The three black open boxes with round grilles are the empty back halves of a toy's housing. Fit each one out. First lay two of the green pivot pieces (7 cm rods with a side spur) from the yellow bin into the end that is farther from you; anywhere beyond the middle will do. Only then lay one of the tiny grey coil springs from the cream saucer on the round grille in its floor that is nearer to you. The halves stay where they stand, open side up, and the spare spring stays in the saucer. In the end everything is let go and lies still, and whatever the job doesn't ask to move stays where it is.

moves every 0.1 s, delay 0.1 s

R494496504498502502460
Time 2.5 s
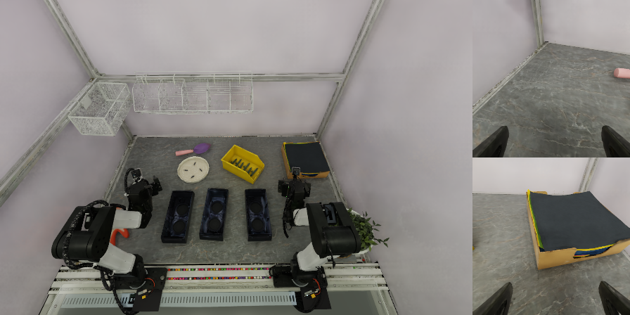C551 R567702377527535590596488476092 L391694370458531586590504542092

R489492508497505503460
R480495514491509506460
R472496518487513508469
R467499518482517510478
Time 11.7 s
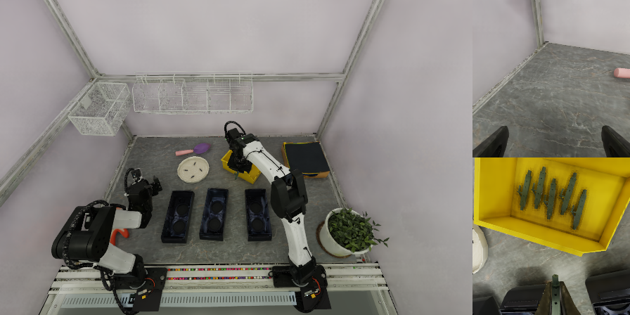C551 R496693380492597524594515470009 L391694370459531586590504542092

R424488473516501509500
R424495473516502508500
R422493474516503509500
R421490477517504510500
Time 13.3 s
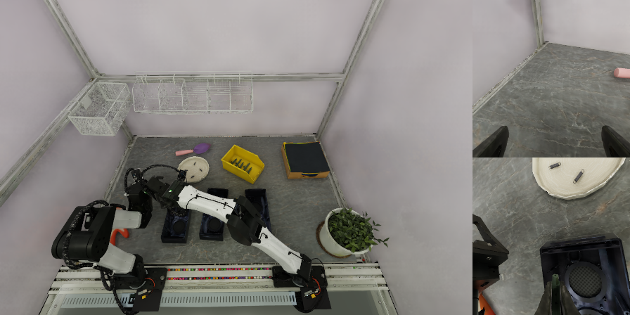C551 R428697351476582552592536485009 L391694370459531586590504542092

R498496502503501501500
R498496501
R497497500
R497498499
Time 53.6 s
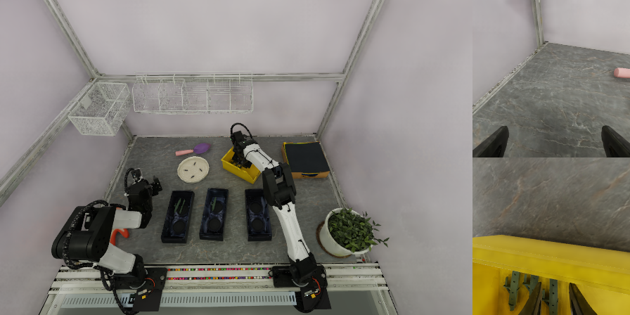C551 R505715411502591541587518455029 L391694370459531586590504542092

R498505499
R499510500
R500513499
R500512498
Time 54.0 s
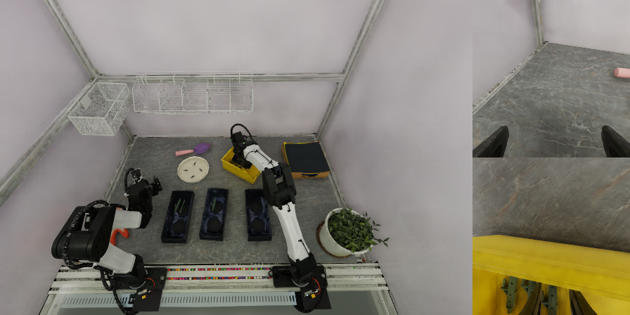C551 R505716410502591541588518455029 L391694370459531586590504542092

R500509498
R501510496
R502511493499500500487
R502512492498500499487
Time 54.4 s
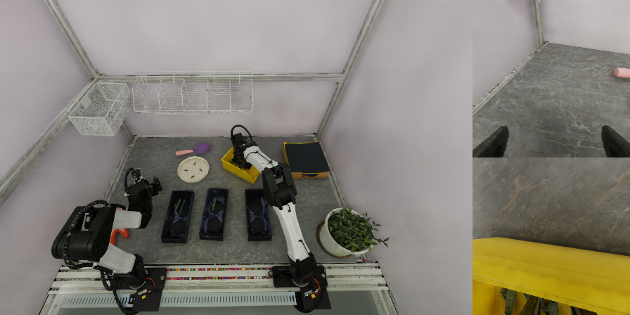C551 R505717411501590543587520456027 L391694370459531586590504542092

R502513492497500499492
R501513492496500500500
R501513490496500500491
R502514489495500500491
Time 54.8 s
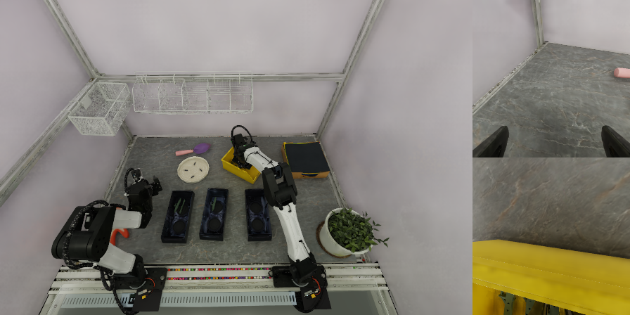C551 R505717412502589545587521456014 L391694370459531586590504542092

R502514489495500499500
R502514488494500499500
R501505492494500499500
R500497495494500499500
R500497495494500499500
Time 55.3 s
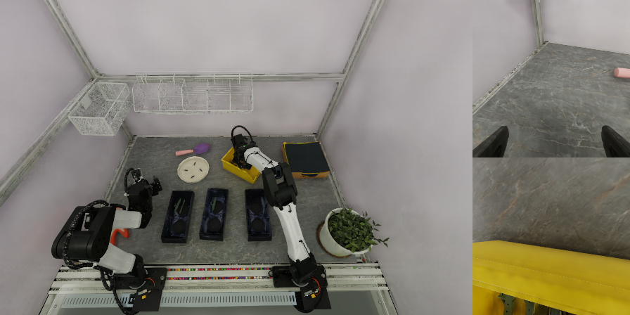C551 R505718412501589545587521456010 L391694370459531586590504542092

R500498495496500499500
R501498495
R501498496
R502498496
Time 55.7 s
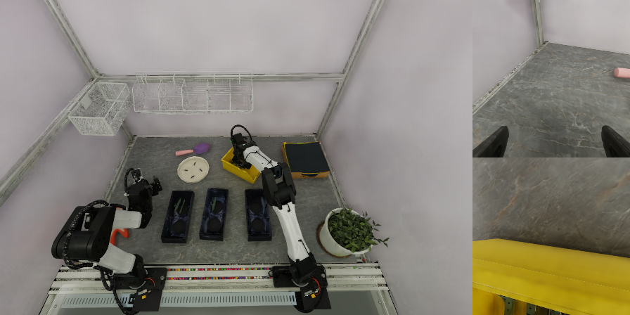C551 R505718412501590543587520455010 L391694370459531586590504542092

R502498496
R501498496
R501498497
R501498498
R500498500
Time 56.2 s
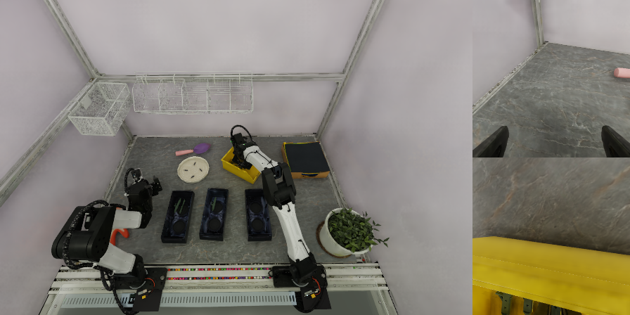C551 R506718411502591541587518455010 L391694370459531586590504542092

R499498501
R499498501
R499498501
R499498502
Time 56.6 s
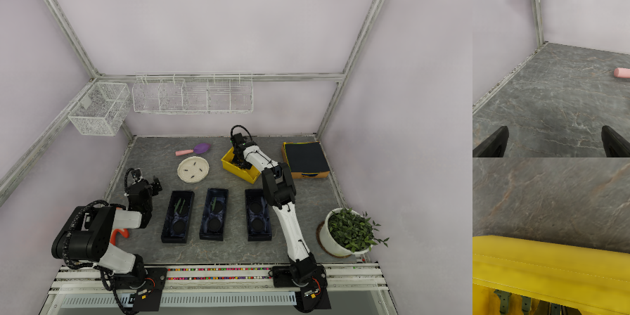C551 R506718410503591540587518455010 L391694370459531586590504542092

R499498502
R499498502
R499498502
R499498502
R499498502
R499498502
R499498502
R499498502
R499498502
R499498502
R499498501
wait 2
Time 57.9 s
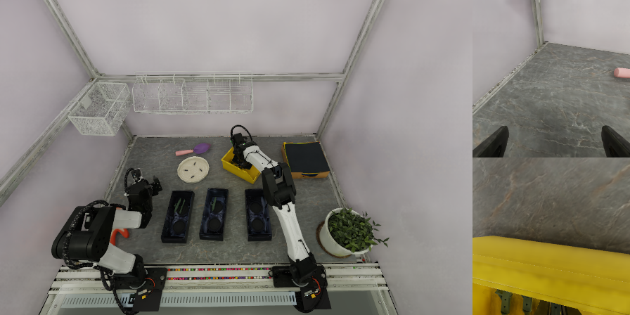C551 R506717410502591541587518455010 L391694370459531586590504542092

R499492502
R499484502501500501500
R500473503501498501500
R503468500499497501500
R509450496498493505500
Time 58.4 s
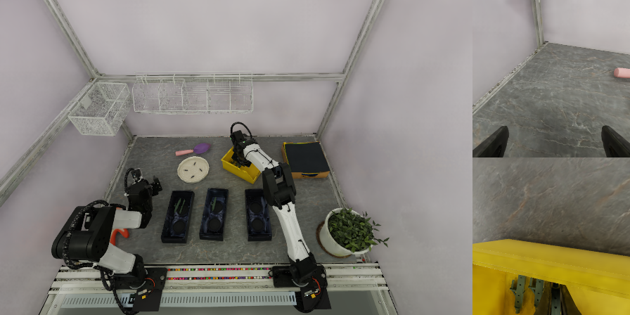C551 R504713413500590543587521456010 L391694370459531586590504542092

R514435491497488508500
R511436476494485507500
R506435464494483506500
R488447440493483500500
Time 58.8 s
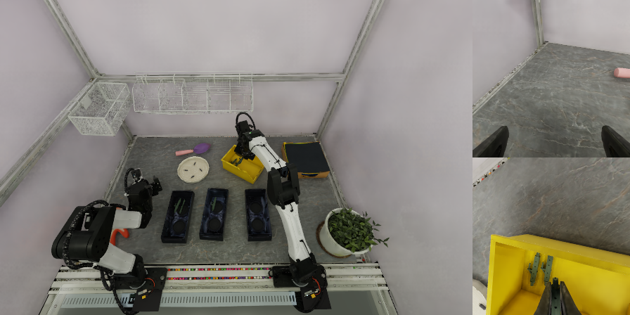C551 R507698412491591541589526462010 L391694370459531586590504542092

R475460422492484495500
R463479410491485490500
R459490408492487486500
R463503413493490483500
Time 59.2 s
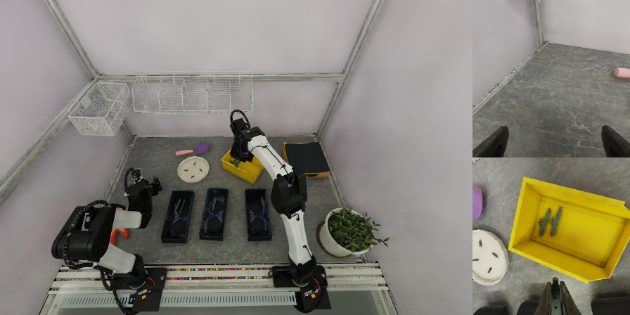C551 R497685391487593534594522476010 L391694370459531586590504542092

R470510418495494480500
R477525429496496478500
R482536438496497476500
R490540458498499478500
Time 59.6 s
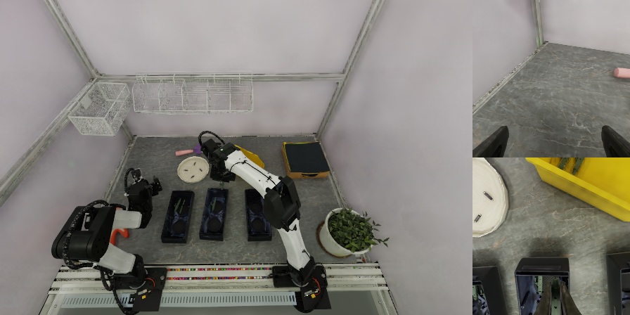C551 R481690364497596528599506489010 L391694370459531586590504542092

R495545474499500480500
R504551487499501483500
R508550492499501485500
R510543497500501489500
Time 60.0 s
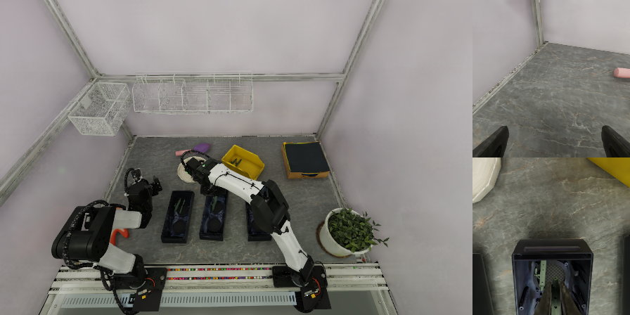C551 R476701355509596527599493492010 L391694370459531586590504542092

R507538500501500491500
R508533500500500493500
R509529500499501495500
R510522499498501495500
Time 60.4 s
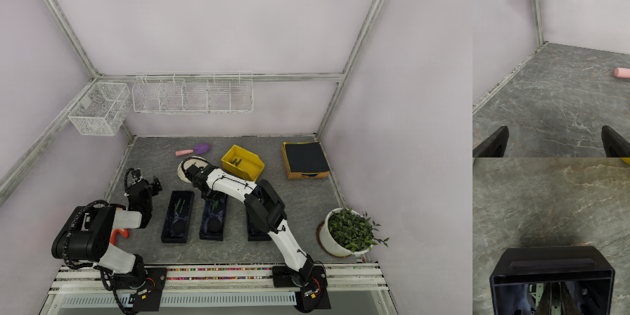C551 R476710356512595528599490491010 L391694370459531586590504542092

R510516498498501495500
R510513497498501494500
R511513496498500494500
R512513496498501494500
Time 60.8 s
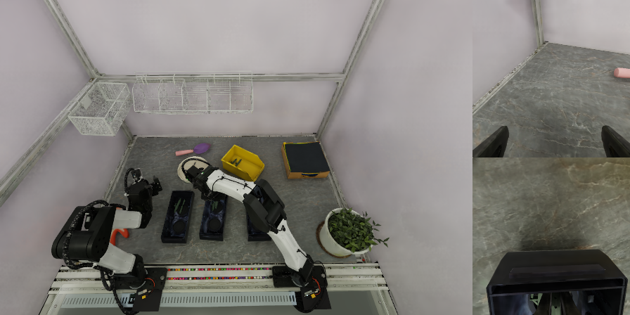C551 R476711356511595528599491491010 L391694370459531586590504542092

R512513497498501494500
R511511496498501494500
R509508497498500495500
R508504498499500496500
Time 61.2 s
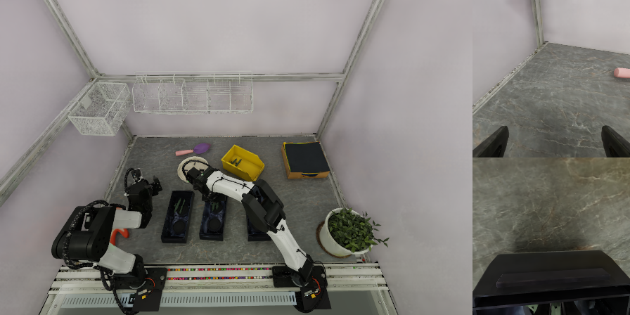C551 R477714355514595527599488491010 L391694370459531586590504542092

R505500499
R503499499
hold
hold
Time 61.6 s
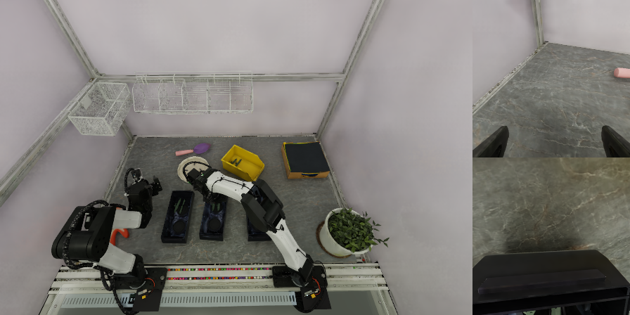C551 R478715355517595526598485491010 L391694370459531586590504542092

hold
hold
hold
R499497501500500500512
R498494501500500500512
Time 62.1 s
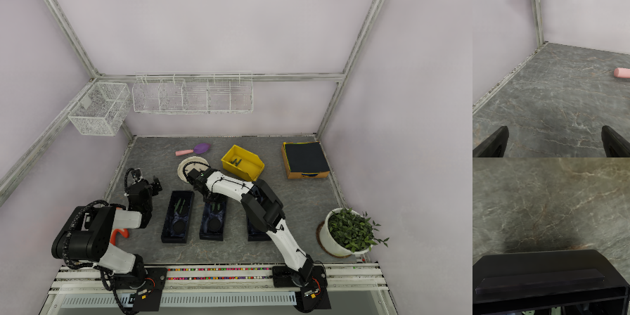C551 R479715355517595526598485491011 L391694370459531586590504542092

R496479499501501502509
R493464498503501504500
R496455500504502505500
R498448502504503506500
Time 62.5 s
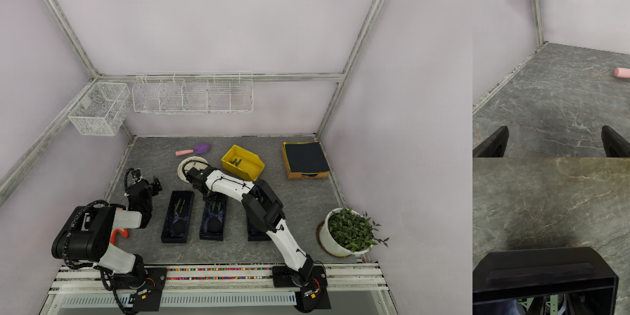C551 R478712355517595526598485490021 L391694370459531586590504542092

R501442509506504508508
R503438516508505510508
R509443528509506510505
R515449538510507509500
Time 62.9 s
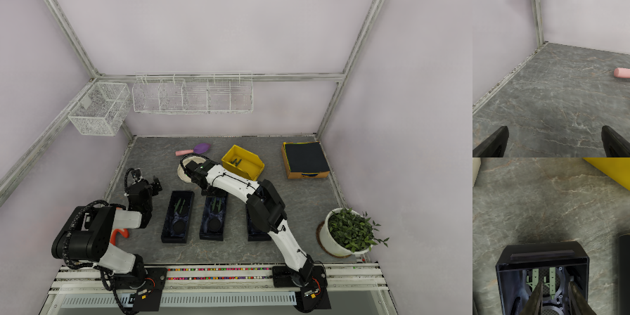C551 R478701357515595528599488488028 L391694370459531586590504542092

R521460555511509509500
R525468566512509509500
R527477574513510509500
R528488578513510508500
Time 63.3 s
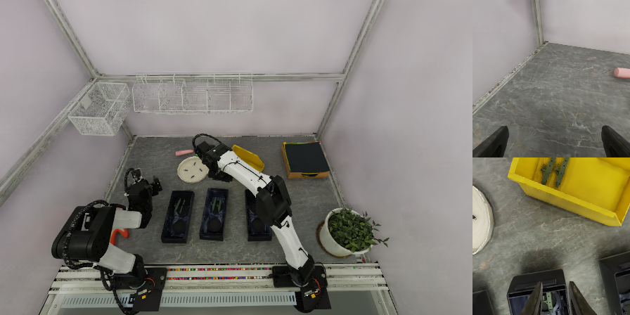C551 R486690374511593535597498475029 L391694370459531586590504542092

R525505578514510508500
R522514577515510508500
R517524568515510508500
R512530561516510508500
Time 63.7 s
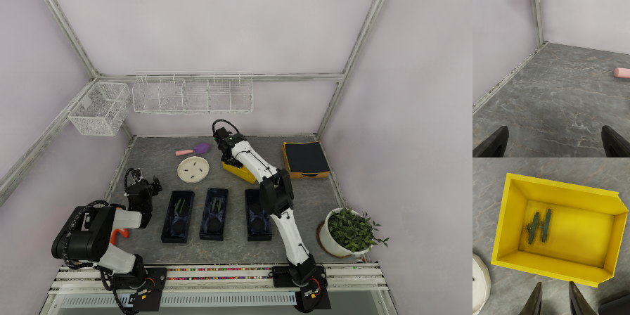C551 R498694396512590542592505461029 L391694370459531586590504542092

R505528550515508508500
R501525541514507508500
R494516532512503507500
R492510525511501505500
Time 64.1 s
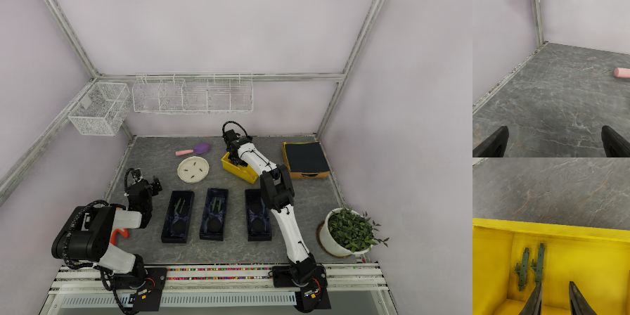C551 R504707408514587547588511453029 L391694370459531586590504542092

R492502519509500504500
R493498515508500504500
R494496512507500503500
R495495511506500503500
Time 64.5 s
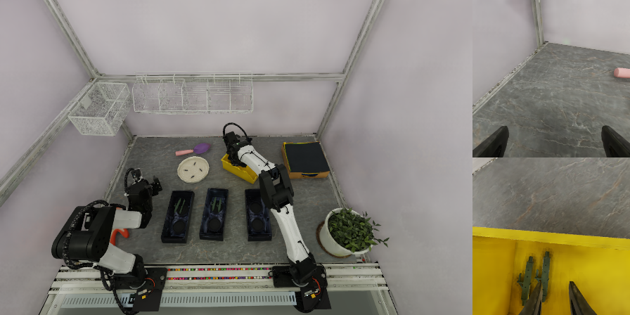C551 R503710411512586550587515453029 L391694370459531586590504542092

R495493510505500503500
R495492510505500503500
R495493508504500502500
R495494506503500502500
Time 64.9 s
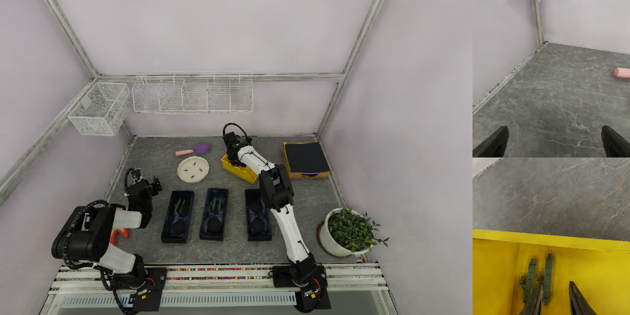C551 R502709412512585552587517454029 L391694370459531586590504542092

R497496505
R498496504
R499497503
hold
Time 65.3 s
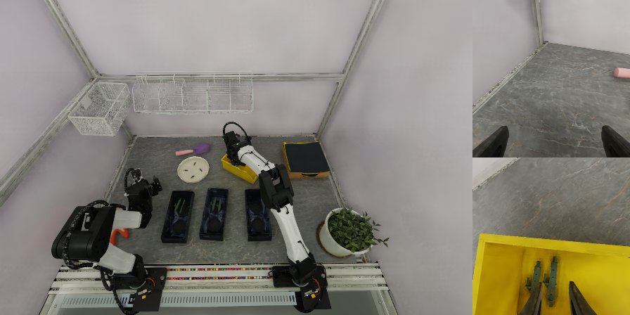C551 R502708414511583554587519454029 L391694370459531586590504542092

hold
R500502499
R500502499
hold
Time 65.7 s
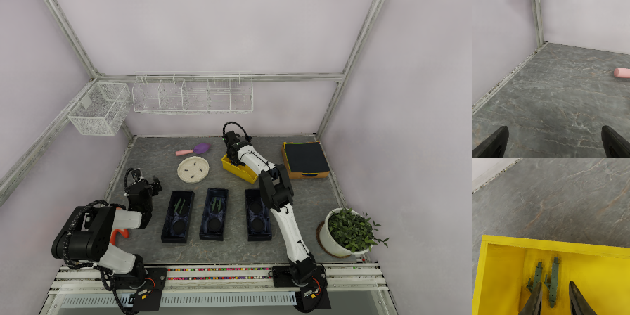C551 R502708414510583554587519454029 L391694370459531586590504542092

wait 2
R498498503497495502500
R496497508495491503500
R495498508493490504500
R499502504492490503500
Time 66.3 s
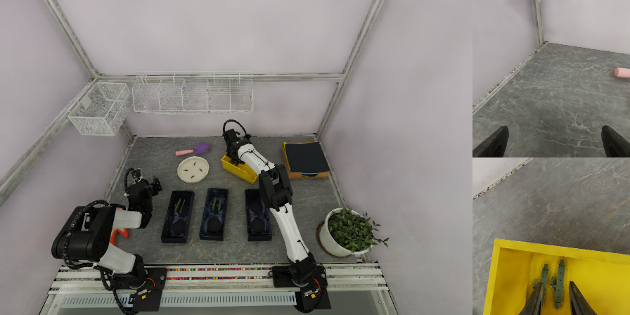C551 R500706417507583555588521457029 L391694370459531586590504542092

R500513495492492501500
R499521490493494500500
R498523490494496500500
R499524492495497500500
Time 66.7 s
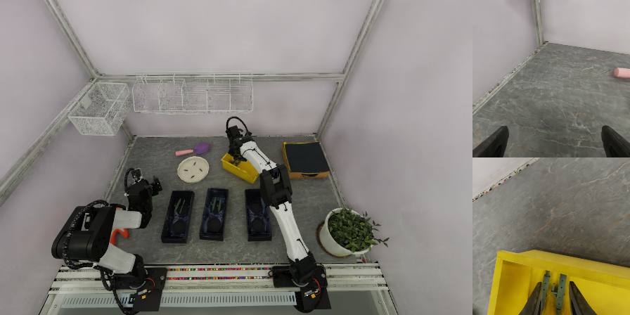C551 R501708418503586551589521460029 L391694370459531586590504542092

R498519496498498500500
R499517498499499500500
R499514498
R500510499
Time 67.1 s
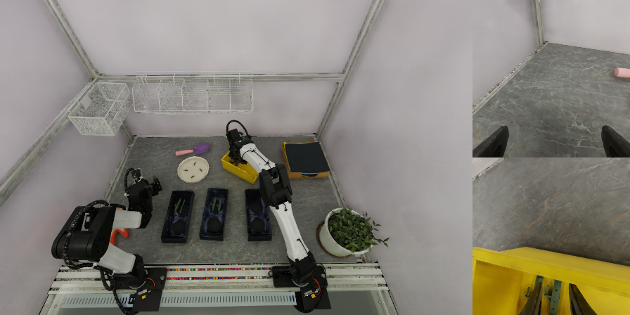C551 R501712417504587550589520459029 L391694370459531586590504542092

R500508498
R500508497
R500509496
R500506497
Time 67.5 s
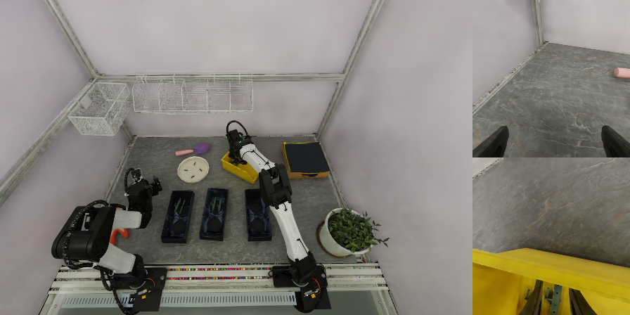C551 R501713417504586550589520460029 L391694370459531586590504542092

R499509499
R499512500
R499515498
R499514498
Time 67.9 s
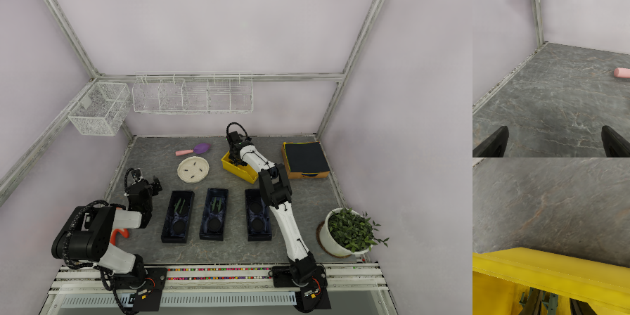C551 R502716417504587549589519459029 L391694370459531586590504542092

R499510498
R500510496
R501511493498499500487
R502513490496499500487
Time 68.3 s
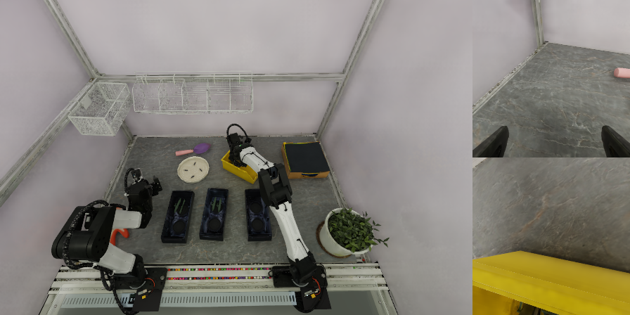C551 R501717418503585553589521460026 L391694370459531586590504542092

R501513489495499500492
R500513488495499500500
R501513487494499500491
R501514487494499500491
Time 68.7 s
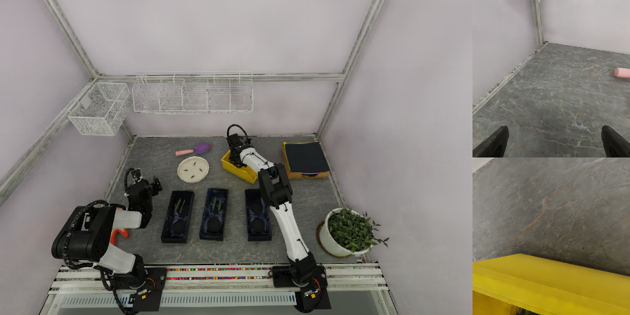C551 R502717419504584554589522460014 L391694370459531586590504542092

R502514487493499500500
R501514486493499500500
R501505489493499500500
R499497492493499500500
R500497493493499500500
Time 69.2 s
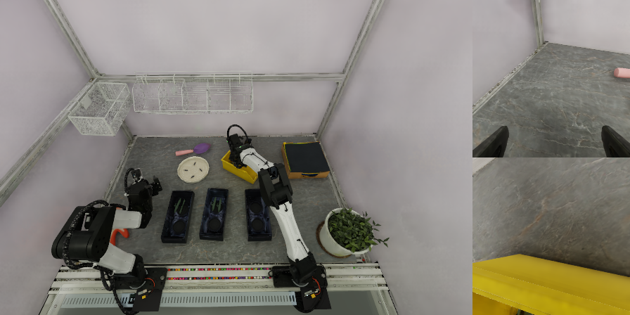C551 R502717419504584554589522460010 L391694370459531586590504542092

R499498494495499500500
R500499494496499500500
R500499495497499500500
R500499496
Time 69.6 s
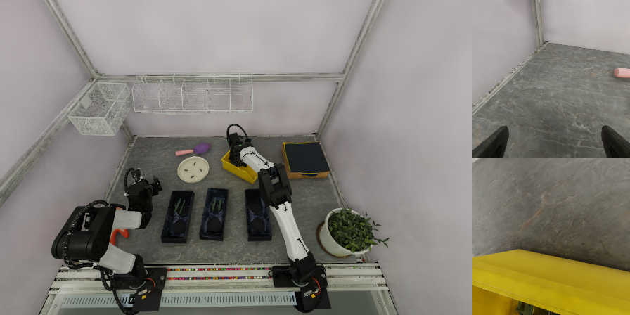C551 R501717417503586551589520460010 L391694370459531586590504542092

R499498497
R499498498
R499497499
R499498500
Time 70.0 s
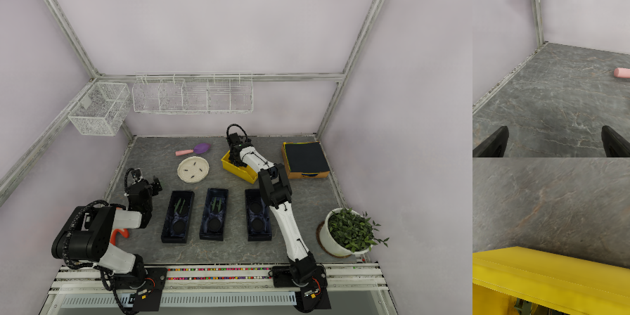C551 R501717416503587549590519460010 L391694370459531586590504542092

R499498501
hold
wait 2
R500493502
R499485503502501500500
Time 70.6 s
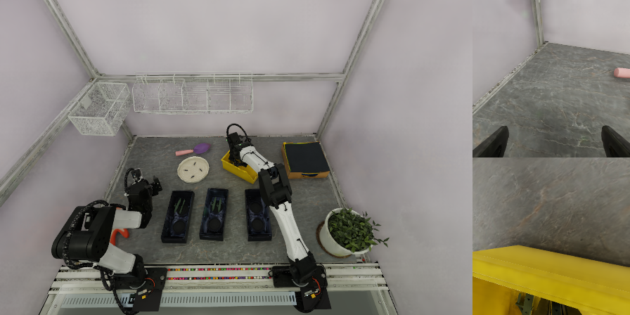C551 R501717416503587549590520460010 L391694370459531586590504542092

R501471502502500501500
R503460499502499502500
R508455493499496503500
R510449488497493505500
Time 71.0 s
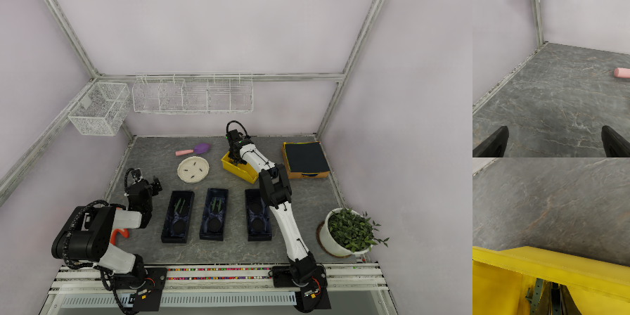C551 R500712417502587549590520461010 L391694370459531586590504542092

R515441483495491507500
R517433480496489508500
R517436471495488508500
R515446461493487507500
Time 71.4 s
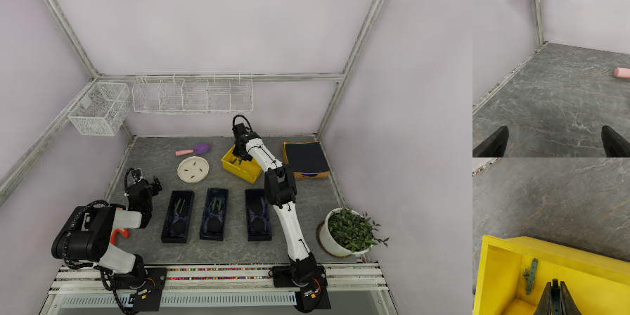C551 R505703413494591542592521466010 L391694370459531586590504542092

R513455449494486506500
R512463440494486505500
R509470425496486503500
R506471417500486503500
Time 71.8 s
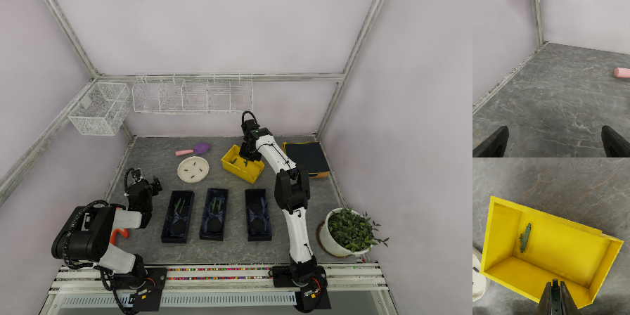C551 R511693398487594533594522475010 L391694370459531586590504542092

R506481412504489502500
R504488416508491501500
R500502429510492501500
R500514441510494501500
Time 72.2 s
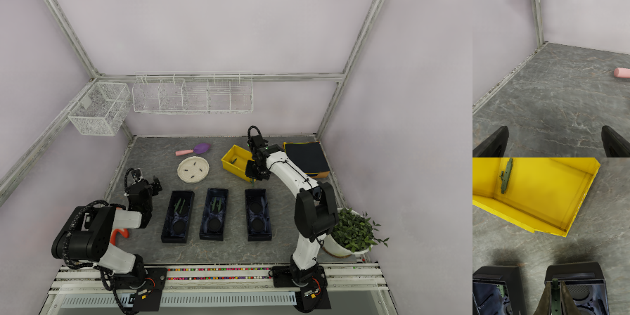C551 R516690367484595528596521484010 L391694370459531586590504542092

R502528466510495500500
R502537484510495500500
R501543502508497500500
R500546509507498500500
